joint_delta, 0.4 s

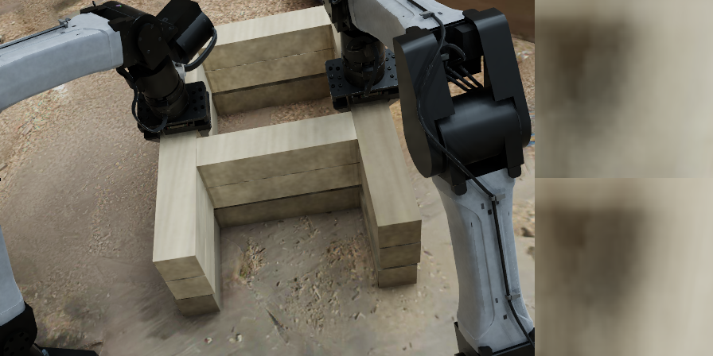R joints 23 117 101 -63 3 10, 410 -149 111, 21 4 -98, 21 -98 1, 53. L joints -31 110 92 -63 -8 -42, 359 128 108, 21 5 -98, 21 -98 0, 55. Camera -252 -202 754, 61 22 -76, 14 -98 -17

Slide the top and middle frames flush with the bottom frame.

R500498494502495501487 L501500498496499501485
